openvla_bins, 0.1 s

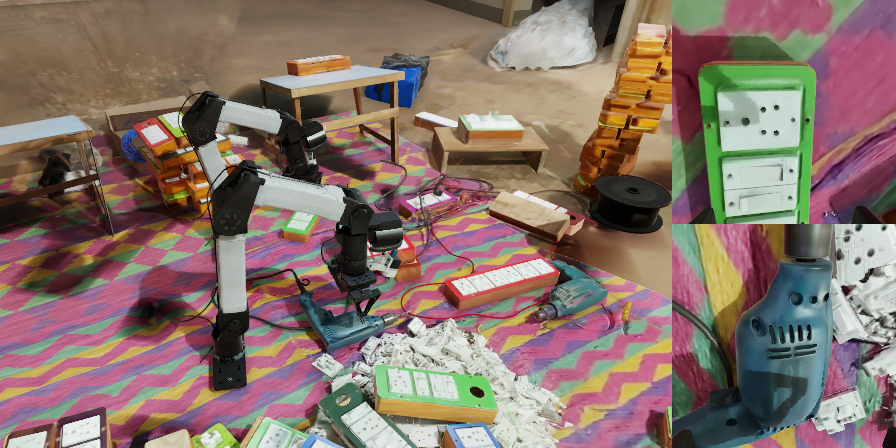R 39 173 1199, 0 84 54, 43 49 -76, 94. L -91 -92 1632, 20 77 61, 95 0 -31, 68. Camera 906, 0 -84 -54

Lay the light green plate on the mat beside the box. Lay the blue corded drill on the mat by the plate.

127 134 131 128 129 129 255 126 136 132 125 124 136 182
